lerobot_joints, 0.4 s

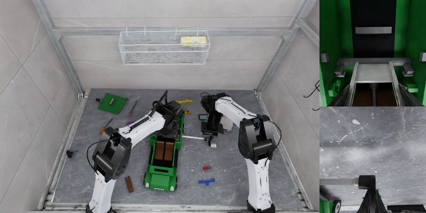R joints 16 128 104 -80 -7 23, 351 -179 64, -26 4 -96, -13 -99 -1, 8. L joints -40 118 97 -56 -9 -31, 365 37 99, 26 -4 -97, -14 -99 0, 70. Camera -111 65 899, 63 0 -78, 0 -100 0
{"right_j1.pos": 16.4, "right_j2.pos": 127.7, "right_j3.pos": 104.1, "right_j4.pos": -80.1, "right_j5.pos": -6.7, "right_j6.pos": 22.8, "right_grip.pos": 8, "left_j1.pos": -39.9, "left_j2.pos": 118.1, "left_j3.pos": 97.5, "left_j4.pos": -56.4, "left_j5.pos": -8.8, "left_j6.pos": -31.1, "left_grip.pos": 75}

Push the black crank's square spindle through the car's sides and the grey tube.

{"right_j1.pos": 17.6, "right_j2.pos": 128.0, "right_j3.pos": 105.1, "right_j4.pos": -79.6, "right_j5.pos": -8.6, "right_j6.pos": 23.5, "right_grip.pos": 0, "left_j1.pos": -39.9, "left_j2.pos": 118.1, "left_j3.pos": 97.5, "left_j4.pos": -56.5, "left_j5.pos": -8.8, "left_j6.pos": -31.1, "left_grip.pos": 32}
